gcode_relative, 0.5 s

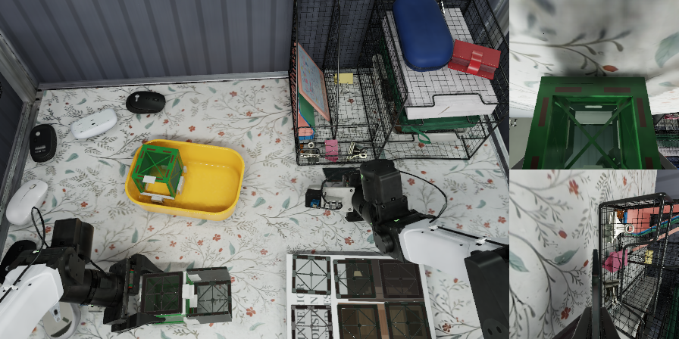R 412 -197 52, 76 14 -64, 64 -2 76, 6. L 184 190 61, 0 -71 -70, 100 0 -1, 77. Camera -5 11 864, 49 -1 -87, -5 -100 -1

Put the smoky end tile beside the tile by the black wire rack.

T1 G91 G1 X0.6 Y0.6 Z0.7 A0.1 B-0.1 C0.2 S46.7
T2 G91 G1 X0.0 Y0.0 Z0.0 A0.0 B0.0 C0.0 S35.4
